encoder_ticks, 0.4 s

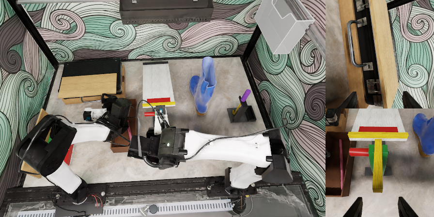R joints 79 87 77 -67 46 72, 173 -32 219, 74 1 -67, 2 -100 2, 45. L joints -36 97 38 26 -62 -102, 378 218 127, 83 50 -26, 37 -13 92, 56. Camera -124 -23 853, 52 -2 -85, -5 -100 -1
2941,3041,2921,1283,2568,2862,45,1638,3153,2481,2345,1343,888,56

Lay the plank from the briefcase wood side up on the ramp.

2941,3041,2921,1283,2568,2862,45,1652,3190,2495,2464,1331,864,56
